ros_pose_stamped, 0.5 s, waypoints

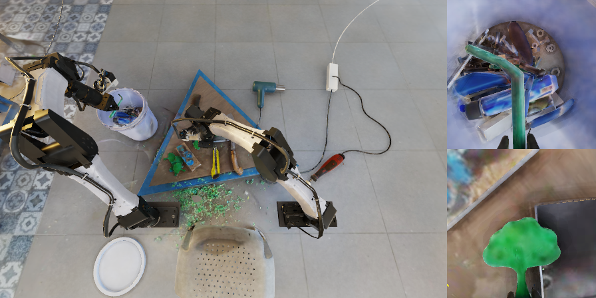R 323 118 90, -1 20 -98, 100 -2 -1, 10. L 439 493 222, 21 -12 -97, -35 -94 4, 11. Camera 60 30 799, 31 0 -95, 0 -100 0
right_pose: {position: {x: 0.3229, y: 0.1180, z: 0.0899}, orientation: {x: -0.711, y: -0.696, z: -0.069, w: 0.075}}
right_gripper: {position: 0.0104}
left_pose: {position: {x: 0.4388, y: 0.4927, z: 0.2216}, orientation: {x: 0.978, y: -0.172, z: 0.114, w: 0.042}}
left_gripper: {position: 0.0110}

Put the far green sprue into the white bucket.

right_pose: {position: {x: 0.3649, y: 0.1238, z: 0.0859}, orientation: {x: -0.781, y: -0.607, z: -0.113, w: 0.091}}
right_gripper: {position: 0.0000}
left_pose: {position: {x: 0.4548, y: 0.4907, z: 0.1336}, orientation: {x: 0.982, y: -0.150, z: 0.117, w: 0.022}}
left_gripper: {position: 0.0000}
